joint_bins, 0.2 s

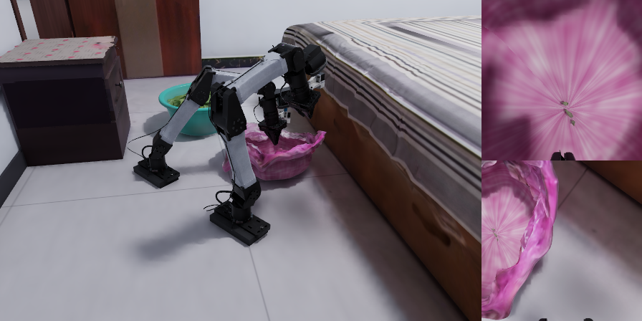R joints -13 76 98 -84 -7 -11, 272 -272 324, 48 1 -88, 0 -100 -1, 23. L joints -37 129 117 -68 2 -41, 380 -67 110, 12 -14 -98, 6 -99 15, 4. Camera -697 -878 797, 63 59 -50, 68 -73 0

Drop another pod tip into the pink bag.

128 128 128 128 128 128 64 128 128 127 130 128 128 65
